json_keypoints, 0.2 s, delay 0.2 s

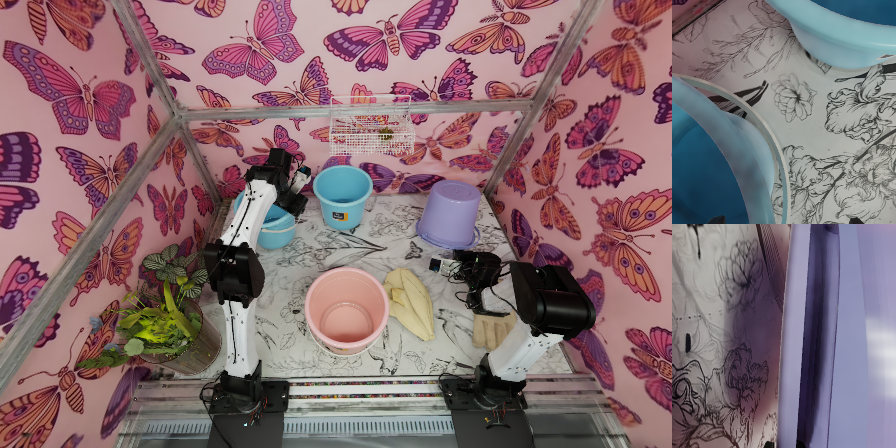R 407 -335 68, 94 1 -35, 35 0 94, 7. L 508 204 199, 44 -15 -89, -53 -84 -13, 55. Camera -123 62 858, 64 1 -77, -1 -100 -2
{"right": {"points": [294.2, -335.8, 110.1, 402.0, -335.0, 55.7, 411.4, -335.1, 80.9]}, "left": {"points": [454.8, 222.1, 305.4, 487.6, 172.9, 194.5, 527.7, 235.6, 203.9]}}

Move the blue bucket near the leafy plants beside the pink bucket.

{"right": {"points": [292.5, -338.0, 115.8, 403.6, -338.7, 69.4, 409.7, -338.7, 88.4]}, "left": {"points": [457.5, 229.5, 314.1, 497.5, 184.0, 203.9, 533.5, 248.7, 215.8]}}
